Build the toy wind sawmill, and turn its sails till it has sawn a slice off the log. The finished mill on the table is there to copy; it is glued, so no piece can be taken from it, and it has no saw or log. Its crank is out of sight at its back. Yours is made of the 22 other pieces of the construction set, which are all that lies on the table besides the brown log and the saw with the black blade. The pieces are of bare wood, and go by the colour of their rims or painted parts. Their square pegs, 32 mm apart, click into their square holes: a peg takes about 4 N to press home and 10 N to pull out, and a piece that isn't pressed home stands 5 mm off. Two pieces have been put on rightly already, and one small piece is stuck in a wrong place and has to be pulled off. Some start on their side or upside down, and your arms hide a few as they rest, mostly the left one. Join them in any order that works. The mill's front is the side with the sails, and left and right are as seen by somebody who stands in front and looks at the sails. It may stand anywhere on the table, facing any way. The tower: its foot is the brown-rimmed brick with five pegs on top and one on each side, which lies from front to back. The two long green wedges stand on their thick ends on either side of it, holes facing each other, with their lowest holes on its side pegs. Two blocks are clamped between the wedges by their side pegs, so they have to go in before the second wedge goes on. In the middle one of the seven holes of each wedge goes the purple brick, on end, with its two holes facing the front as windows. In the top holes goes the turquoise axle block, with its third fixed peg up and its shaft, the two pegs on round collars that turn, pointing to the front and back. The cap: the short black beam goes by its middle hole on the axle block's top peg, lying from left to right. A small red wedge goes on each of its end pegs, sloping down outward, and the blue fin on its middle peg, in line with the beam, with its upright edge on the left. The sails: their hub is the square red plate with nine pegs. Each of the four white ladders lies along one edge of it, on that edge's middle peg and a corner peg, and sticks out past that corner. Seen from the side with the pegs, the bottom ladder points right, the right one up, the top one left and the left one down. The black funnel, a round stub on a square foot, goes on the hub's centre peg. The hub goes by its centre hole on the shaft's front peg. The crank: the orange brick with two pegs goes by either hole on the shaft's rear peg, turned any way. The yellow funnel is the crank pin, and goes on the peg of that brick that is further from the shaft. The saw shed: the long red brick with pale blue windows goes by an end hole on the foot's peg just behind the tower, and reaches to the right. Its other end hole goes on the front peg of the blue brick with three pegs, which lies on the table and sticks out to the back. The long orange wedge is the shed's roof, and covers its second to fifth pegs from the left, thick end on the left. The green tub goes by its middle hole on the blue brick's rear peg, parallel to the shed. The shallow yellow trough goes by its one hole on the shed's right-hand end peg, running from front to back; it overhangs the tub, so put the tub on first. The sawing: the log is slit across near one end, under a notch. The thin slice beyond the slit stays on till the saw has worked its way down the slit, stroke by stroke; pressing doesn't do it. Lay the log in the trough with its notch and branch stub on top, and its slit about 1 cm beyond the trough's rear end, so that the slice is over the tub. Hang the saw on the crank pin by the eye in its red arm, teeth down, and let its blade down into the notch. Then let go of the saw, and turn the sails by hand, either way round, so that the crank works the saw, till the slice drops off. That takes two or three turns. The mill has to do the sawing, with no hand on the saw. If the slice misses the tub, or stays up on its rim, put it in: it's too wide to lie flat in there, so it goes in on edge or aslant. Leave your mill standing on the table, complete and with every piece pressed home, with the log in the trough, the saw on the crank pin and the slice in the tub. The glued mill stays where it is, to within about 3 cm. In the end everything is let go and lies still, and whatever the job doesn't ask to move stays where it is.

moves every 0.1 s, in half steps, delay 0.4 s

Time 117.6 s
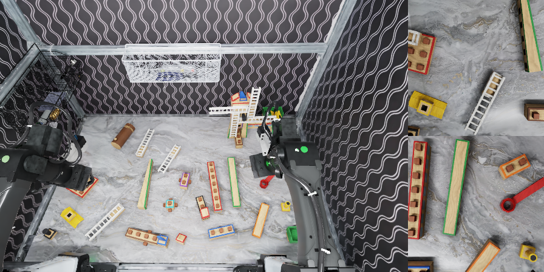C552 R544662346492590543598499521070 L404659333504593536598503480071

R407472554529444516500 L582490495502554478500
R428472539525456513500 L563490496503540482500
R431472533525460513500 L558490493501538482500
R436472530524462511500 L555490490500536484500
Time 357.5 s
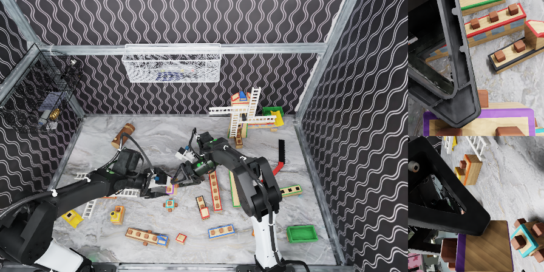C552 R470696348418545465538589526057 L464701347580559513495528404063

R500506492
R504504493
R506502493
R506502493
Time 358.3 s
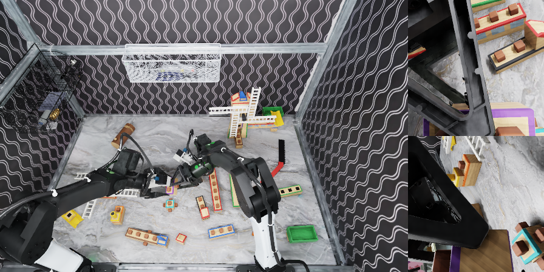C552 R468698347418545465538589526057 L464701347580559513495528404063

R502494501
hold
R502504501
R502506501
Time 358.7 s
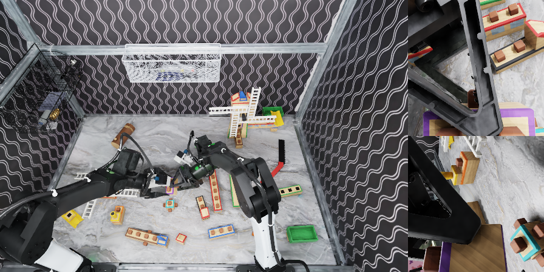C552 R469699346418545465539589524057 L464701347580559513495528404063

R502504501
R502504501
hold
hold
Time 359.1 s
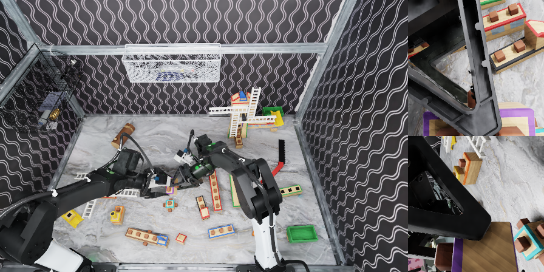C552 R469697346418545466538589525057 L464701347580559513495528404063

R500502500500500500460
R500502500500500500460
R500502500500500500460
R500502500500500500469
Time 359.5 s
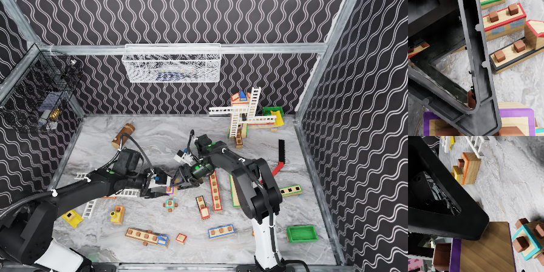C552 R469698346418546466539589525057 L464701347580559513495528404063

R500502500500500500469
R500502500500500500469
hold
hold
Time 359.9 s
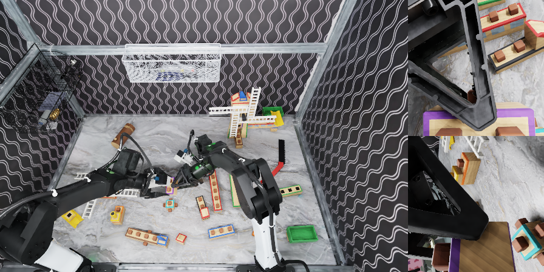C552 R469698346418546466539589525032 L464701347580559513495528404063

hold
hold
L500500500500500500515
L500500500500500500515
L500500500500500500514
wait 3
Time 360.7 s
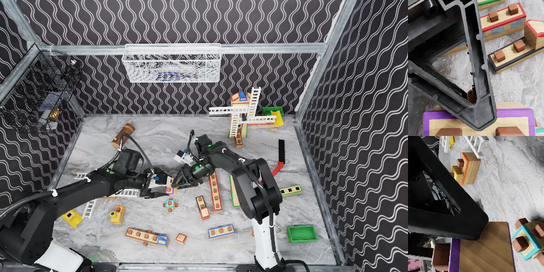C552 R469698346418546466539589525032 L464702347580559513495528404070

L496498499
L491494495
L486490496
L485488494
L486482492
L486476490504504499500
L486472490505506497500
